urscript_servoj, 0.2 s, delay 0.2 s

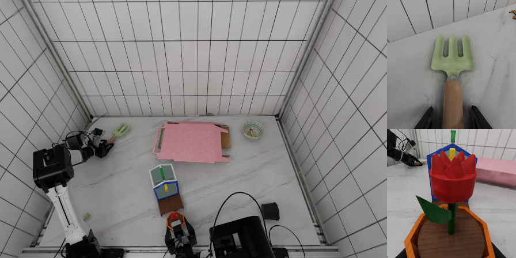R joints 100 110 29 40 77 38, 110 10 71, 93 33 -15, 34 -94 4, 62. L joints 23 134 77 15 43 31, 538 409 13, 78 -39 -49, -45 -89 -1, 45. Camera -130 -64 898, 66 1 -75, 0 -100 -1
servoj([1.7425, 1.9251, 0.5035, 0.6979, 1.3471, 0.6612]) # right
rq_move(84) # right
servoj([0.3984, 2.3400, 1.3520, 0.2566, 0.7437, 0.5494]) # left
rq_move(130) # left

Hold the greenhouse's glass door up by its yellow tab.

servoj([1.7415, 1.9286, 0.4930, 0.7173, 1.3515, 0.6486]) # right
rq_move(196) # right
servoj([0.3564, 1.9830, 1.1665, 0.1410, 0.6876, 0.4730]) # left
rq_move(152) # left
